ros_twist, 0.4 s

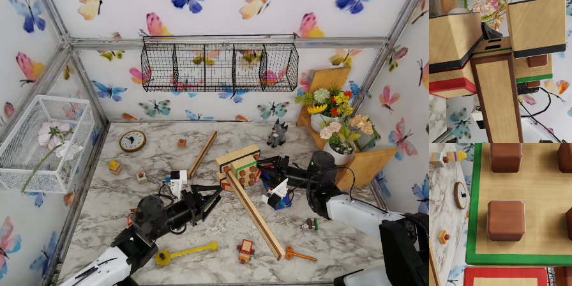R 327 -67 229, 34 94 -6, 8 4 100, 31. L 215 53 265, 50 -87 -1, -6 -5 100, 49. Camera -120 62 867, 65 0 -76, -1 -100 0

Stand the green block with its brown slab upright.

right_twist: {linear: {x: 0.000, y: 0.000, z: 0.001}, angular: {x: 0.00, y: -0.01, z: 0.00}}
right_gripper: {position: 0.016}
left_twist: {linear: {x: -0.006, y: 0.029, z: -0.011}, angular: {x: 0.79, y: -0.69, z: 0.20}}
left_gripper: {position: 0.050}
